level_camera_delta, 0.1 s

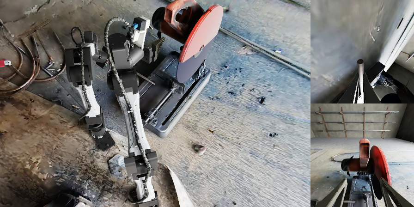R -6 659 664, 59 7 80, 80 -2 -59, 70. L -213 1096 924, 55 74 38, 44 -64 63, 10. Camera 1169, 0 86 52, 100 0 0

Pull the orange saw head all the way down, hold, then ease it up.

R500500500500500500499 L509470519516497493490
